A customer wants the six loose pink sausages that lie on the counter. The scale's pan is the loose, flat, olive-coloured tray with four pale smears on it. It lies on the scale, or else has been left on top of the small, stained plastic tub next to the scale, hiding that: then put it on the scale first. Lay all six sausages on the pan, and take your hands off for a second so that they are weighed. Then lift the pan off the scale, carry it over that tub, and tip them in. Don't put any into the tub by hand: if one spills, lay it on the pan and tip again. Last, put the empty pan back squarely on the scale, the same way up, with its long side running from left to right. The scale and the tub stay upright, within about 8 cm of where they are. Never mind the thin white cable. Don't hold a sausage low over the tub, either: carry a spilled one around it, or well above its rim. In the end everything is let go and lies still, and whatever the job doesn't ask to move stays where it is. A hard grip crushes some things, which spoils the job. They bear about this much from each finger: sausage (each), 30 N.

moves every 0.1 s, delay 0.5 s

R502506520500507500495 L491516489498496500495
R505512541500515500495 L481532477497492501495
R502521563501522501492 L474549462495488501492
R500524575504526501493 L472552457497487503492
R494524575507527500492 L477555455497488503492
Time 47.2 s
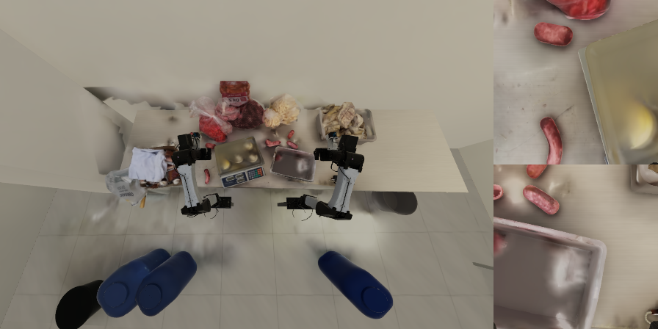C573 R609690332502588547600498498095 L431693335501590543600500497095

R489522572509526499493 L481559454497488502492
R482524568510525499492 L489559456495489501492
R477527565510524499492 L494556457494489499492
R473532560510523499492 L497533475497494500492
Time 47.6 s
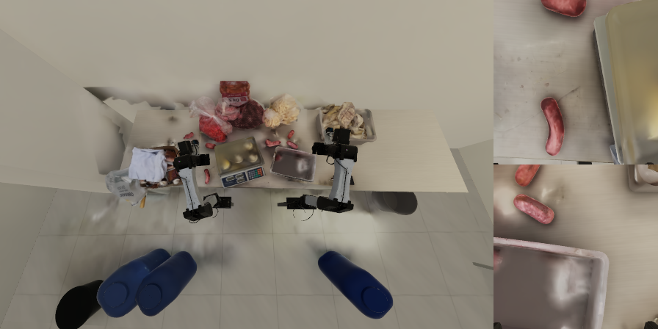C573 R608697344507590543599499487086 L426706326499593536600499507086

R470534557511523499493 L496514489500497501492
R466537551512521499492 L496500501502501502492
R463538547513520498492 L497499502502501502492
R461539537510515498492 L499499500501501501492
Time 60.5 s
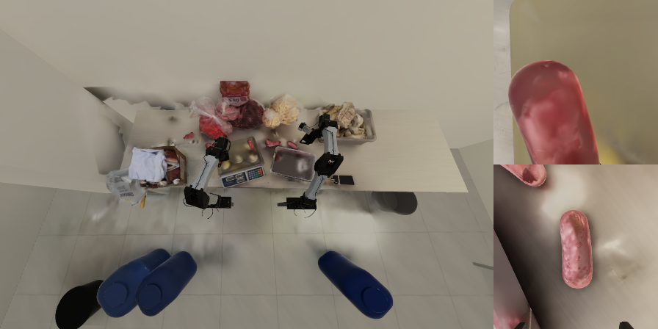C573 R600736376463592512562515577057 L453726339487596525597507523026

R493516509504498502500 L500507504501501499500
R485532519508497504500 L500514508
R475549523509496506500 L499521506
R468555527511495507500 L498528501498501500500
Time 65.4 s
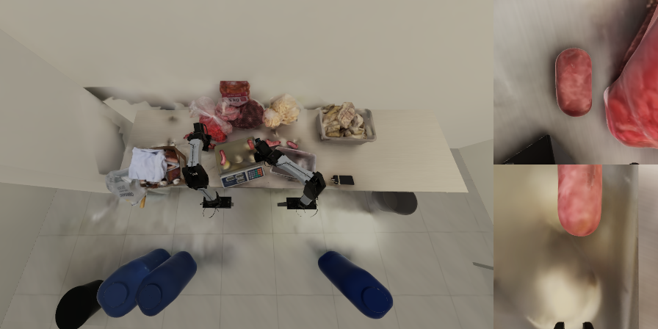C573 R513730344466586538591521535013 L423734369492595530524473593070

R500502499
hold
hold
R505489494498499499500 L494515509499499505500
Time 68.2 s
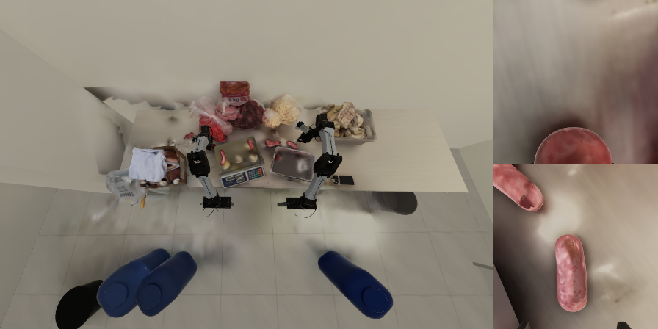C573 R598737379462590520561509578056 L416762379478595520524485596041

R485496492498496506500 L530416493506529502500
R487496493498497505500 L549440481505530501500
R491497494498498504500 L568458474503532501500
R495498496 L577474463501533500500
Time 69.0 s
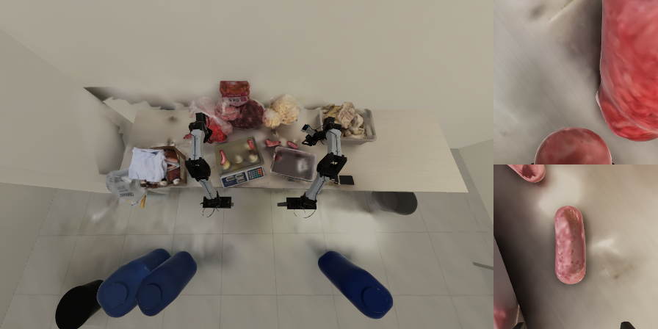C573 R604737375456588517557513581059 L425726377484596524562491578041

R502499501 L554492456508529498500
R502499501 L538503465505522498500
R502499501 L524513474502516498500
R502499501 L512509489502509498500
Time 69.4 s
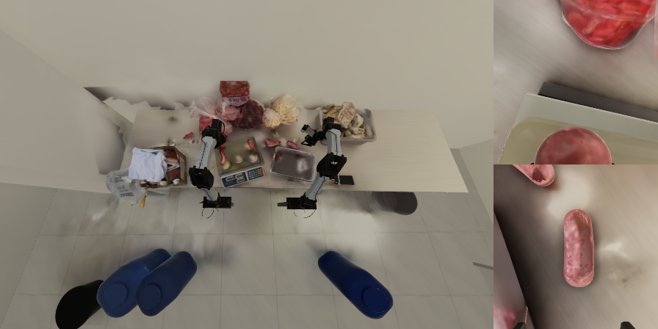C573 R603737374455588516557515581059 L450724363491597524584495553041

L506502497503505498500
L505490504505503497500
L505488504506503497500
L504488502505503497500
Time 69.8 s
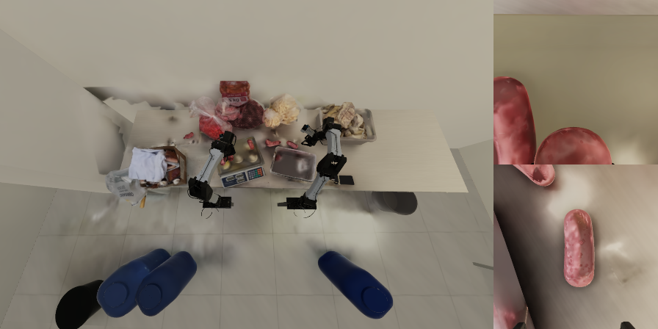C573 R603737374455588516557515581059 L465726347497597526596495528041

L504489501504503497500
L504490500503502497500
L503494500
L502498500
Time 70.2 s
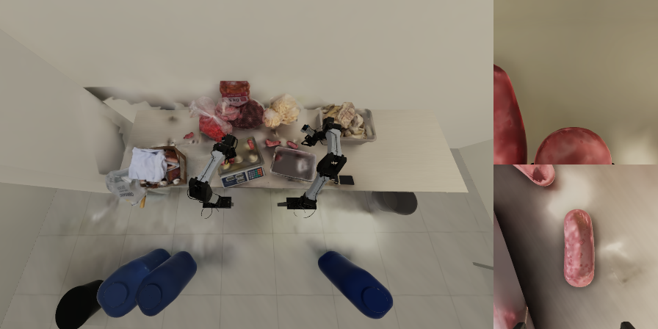C573 R603737374455588516557515581059 L466730344497597524597496525041

hold
hold
hold
hold
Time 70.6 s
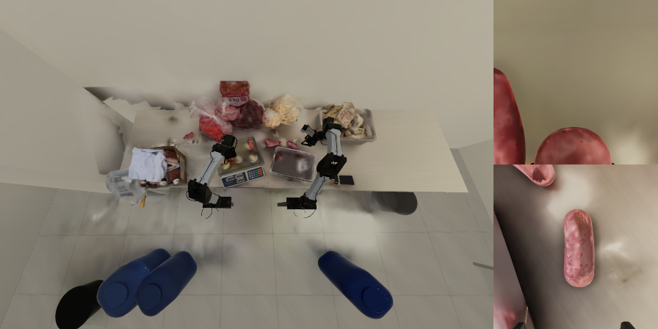C573 R603737374455588516557515581059 L467728345500596528597494523041

R491516510502501499500 L500506505501500500500
R482532520504501499500 L501512509502500500500
R472550525504501499500 L500519507
R464561527503500499500 L498525503499499501500
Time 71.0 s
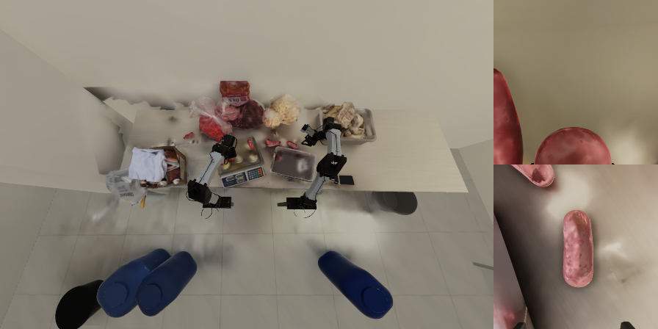C573 R603737374455588516557514581059 L467728345501596528597493522041

R468561521502499499500 L497520502498499501515
R475557514501500499500 L498512503499499501515
R485545505499501499495 L498508503499499501510
R490536501498501499495 L498509501
R494529500499501500492 L495495495496498502500
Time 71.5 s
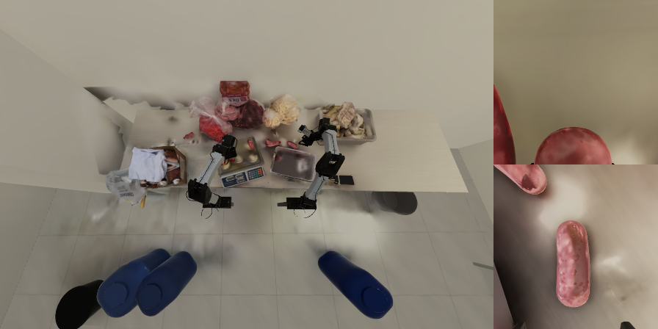C573 R598744378455587518556512582059 L468730346502596530597492522041

R495526499499500500492 L493481491495497503500
R496525498499500500492 L483470507500488502500
R496523498499500500492 L473466526507479501500
R496520497499500500492 L455479540509469502500
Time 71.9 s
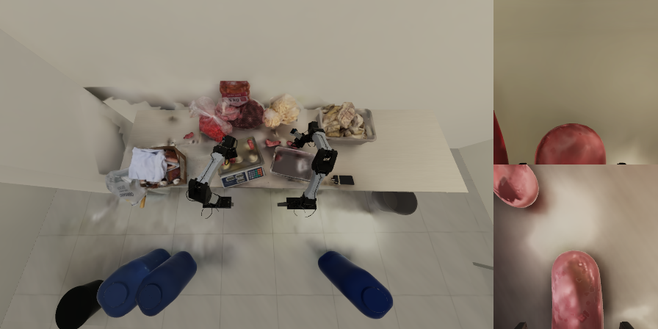C573 R590759380455588516555513582056 L468732347502595531597491522055

R496517497498500500492 L441493547508463502500
R496515498499500500492 L432503549507460502500
R496514498499500500492 L429504550509460502500
R496513498499500500492 L426500547512460502500
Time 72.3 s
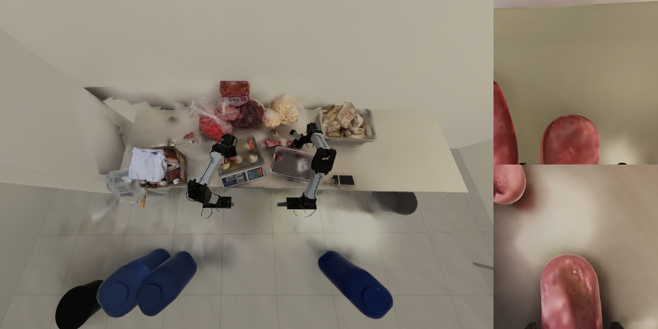C573 R590764381455588517556513582045 L467725348502594533596490524055

R496513498498500500495 L423498544513460503500
R497492494496501500495 L420499539514458503500
R498471490493501500506 L418502535514457502500
R489452499493508499500 L421510535514454502500
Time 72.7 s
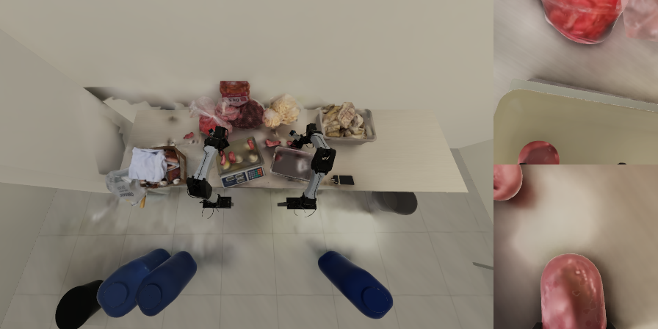C573 R590765380455588517556513582037 L450721362489592539583487554055

R479435508494514498500 L424517537514452502500
R457431514497516498500 L429527540515452502507
R439431512499516498500 L432535538515453503507
R429432506500517500500 L438540530512460503507
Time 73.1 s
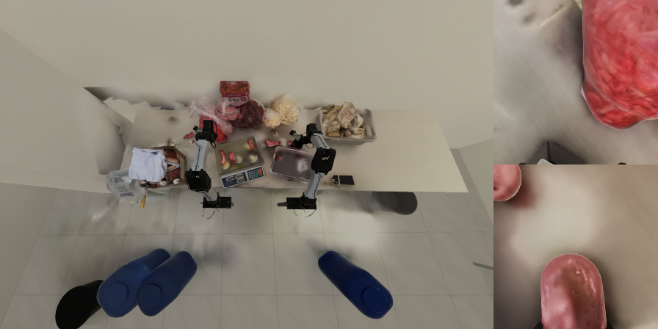C573 R589765380455588516556514582036 L427721374472587541556480580055

R427429503502518501500 L443541525510467504500
R431426502505519502500 L461528513506477503500
R435423502507521503500 L476514505504486503500
R438426495509523504500 L488503500502491503500
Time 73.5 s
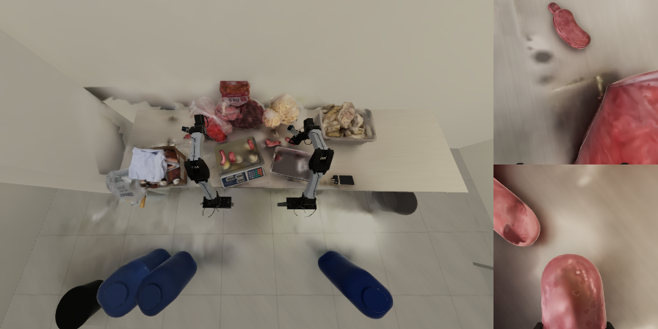C573 R581754384458590515564518575036 L405727387454581535517469594060

R440429487510524505500 L492500499501494503500
R444438471510525505500 L493500499501495503500
R448448458509526505500 L493503498499496502500
R455458447508526506500 L495504498499497502500
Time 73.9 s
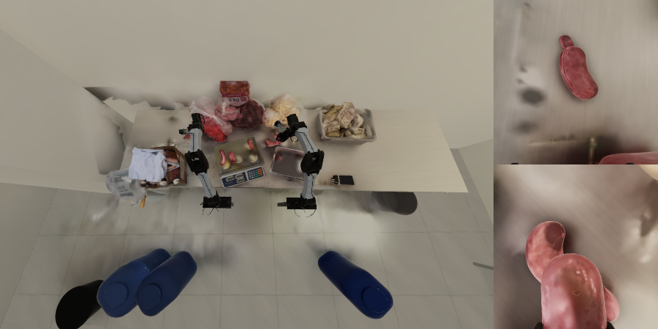C573 R554743384461591517572519567036 L391739395444579527491462592065

R459462445509527508500 L496505499
R465469449511521510500 L498508497
R468473454513516512500 L499507498
R481490473511511509500 L500505498
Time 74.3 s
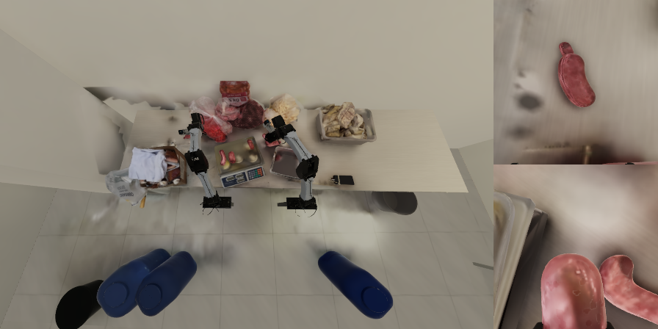C573 R532731375464590525582518554036 L390738395442577527488459591065

R491504489508508506500 L500502498
R497499506508507505500
R500488513508506505500
R498476517509504506500
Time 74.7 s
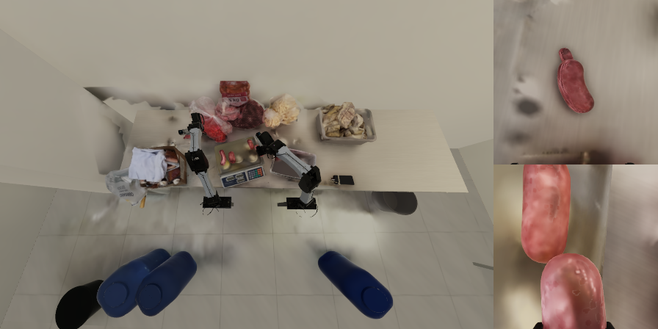C573 R517730350469590529590518541036 L389738395440576526487459590065

R498475516509503506500
R499476514508503505500
R499476513508502504500
R499478511507502504500
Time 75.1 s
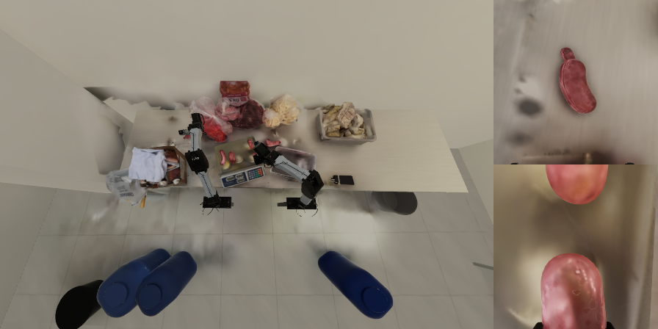C573 R514738341470590531591518536036 L389739395440576525486460590065

R499479508506501504500
R499482507505501503500
R499488505503501502500
R499495503
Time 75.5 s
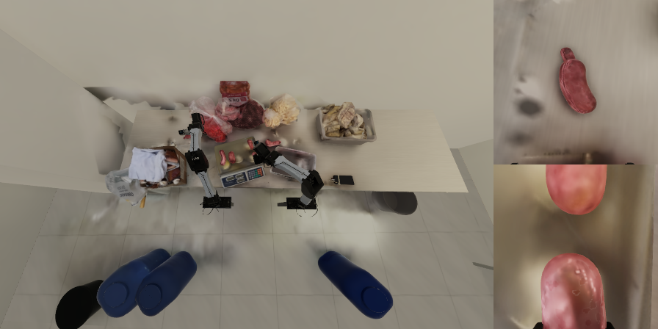C573 R514737342469589533592519536036 L389739395440576525486460590065

hold
hold
hold
hold
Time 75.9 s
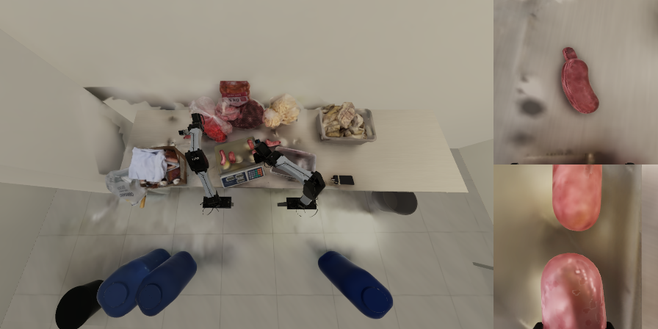C573 R513732344467586538591520535036 L389740395440576525486460591065

hold
R500503499
R500503499
R500503499
R500503499
R500503499
R498508504 L487511508499502502500
R495514509500499501500 L473524516498504504500
R496521509500499500500 L458539522497505505500
R496527506499499500500 L450553527496506506500
R497523501499499499515 L458553526497505504500
R499520498498498499515 L468544525499504503500
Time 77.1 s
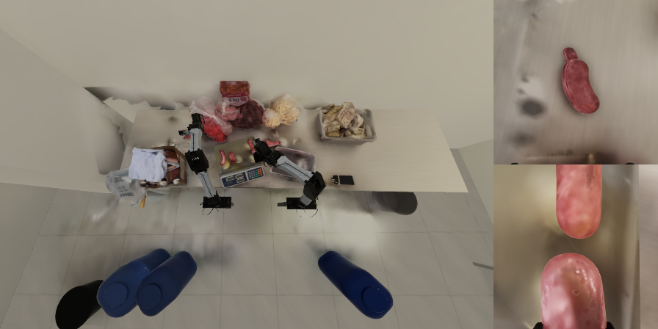C573 R513731345466586539591520535036 L389740394440576524486460591065

R500517497498498498510 L481529524501504502495
R501517495497498498500 L488521522503503502495
R507505488495497496500 L495516517503503501492
R513491482494496494500 L499516513502503501492
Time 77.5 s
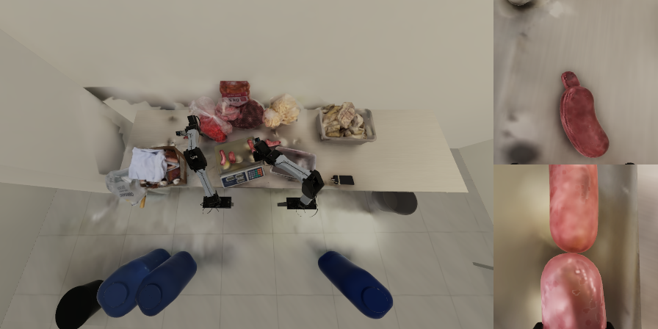C573 R512734348466585541592521534038 L376751397438576521489465593065

R516479482494480492500 L499516511502503500492
R516466486497464492500 L499517510502502500492
R527469509501453496500 L500518508501502500492
R539483526502447498500 L500518506500502500492
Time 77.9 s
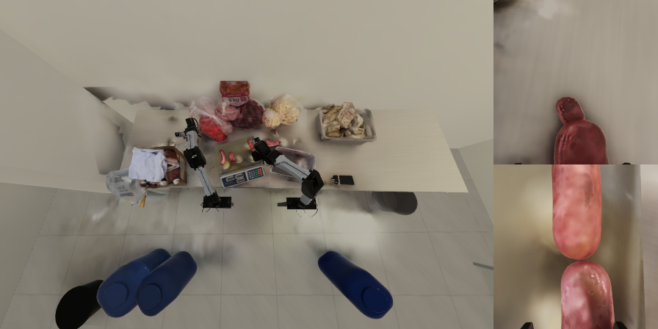C573 R512734348465584542591521534050 L369762401437575520490467594060

R552500534504447501500 L501516505500502500492
R556512535505446503500 L501515505500502500492
R559523521504445503500 L501515504499502500492
R558522513503445504500 L501515503499501499492
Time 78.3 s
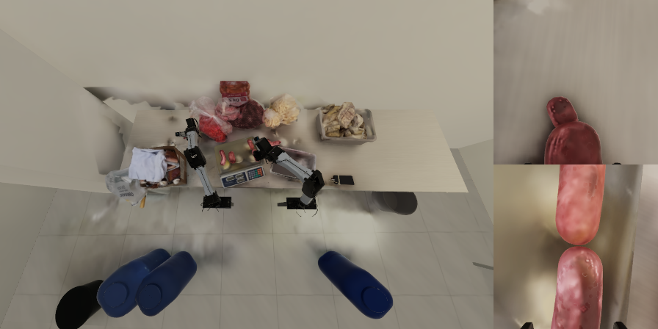C573 R515728348464587533586517549050 L369763402437575522491465593048

R553526508504445506512 L502497499496502499492
R549531507503446508512 L502477495494502498492
R544539509502456508514 L510453499497506499492
R540543511501467509508 L517431505501510501495
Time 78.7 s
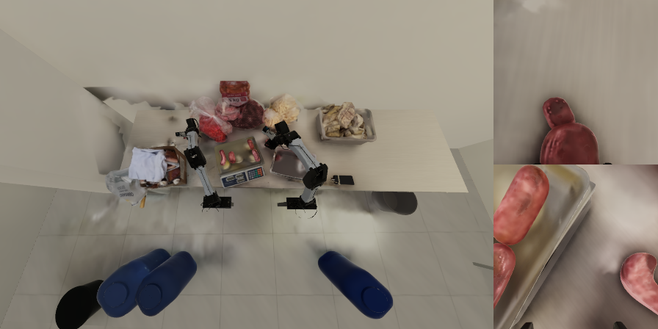C573 R536725366453585523559512580050 L368763403437574523492464593038

R522529495498478508500 L536422503503514501506
R504513484495486507500 L551409502506518502500
R492499476493491506500 L568407495507521503500
R484494479493493507500 L574412491508523503500
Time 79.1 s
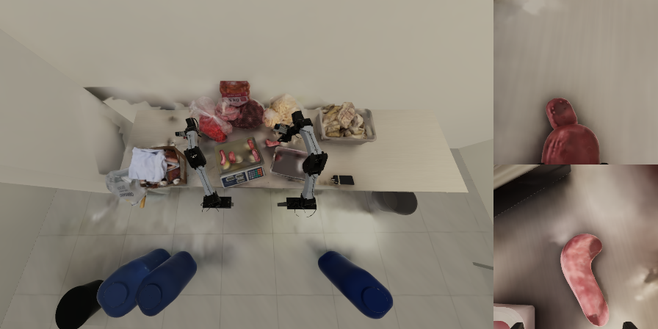C573 R558733381446584508519503598063 L369762403438575522492467594034

R485495482494495506500 L572426482508523503500
R486496483493496506500 L566437475508522503500
R489500484493498504500 L563449466507521502500
R493502487493499503500 L562454462507521502500
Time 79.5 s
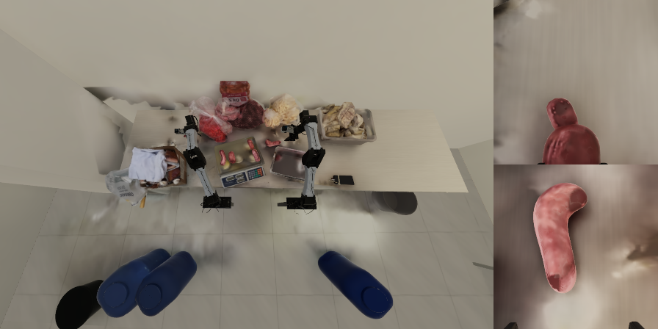C573 R570744387444583502501499600069 L377749400442578525503472596034

R497502492495500502500 L567459468508522501500
R500499497 L572463475508523501500
L577468482508524500500
R502501500 L579473483507524500500
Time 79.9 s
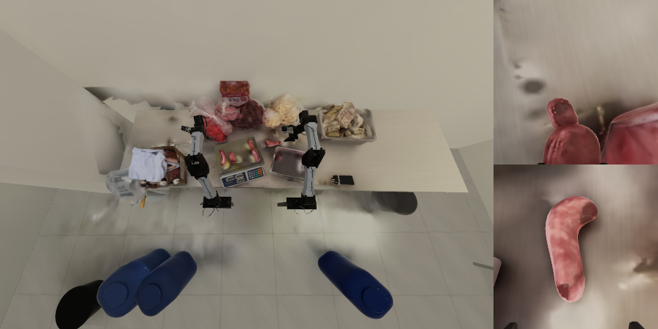C573 R568742384441581498496499600069 L401734390449578537526473593034

R502501501 L578476478507525500500
R502501501 L576476474507525499500
R502501501 L572477467507526499500
R502501501 L570477464507526498500
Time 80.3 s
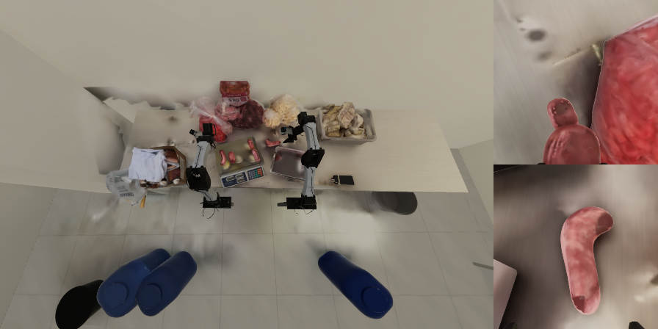C573 R566742382439579494495504600069 L423727376459578547547474584034

R502502500 L567481457506527498500
R502502500 L566483454506528498500
R502503500 L561486456507527497500
R501503500 L557487459509526495500
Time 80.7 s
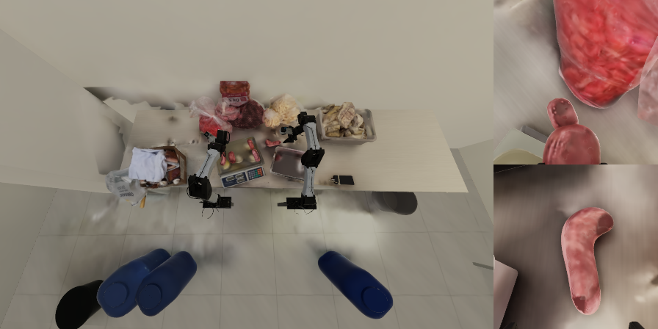C573 R566742382439579494495504600069 L448726367473578556568475568034

R501503500 L538500474507518496500
L522511487504511497500
L511506499504505497500
L508497504505502496500
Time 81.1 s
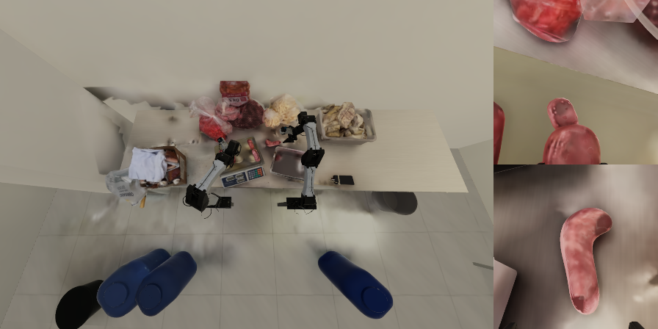C573 R566741382439579494495504600069 L470725352491578562586475544034

L508489506505502496500
L507488506505501496500
L507489505505501496500
L507489505505501496500
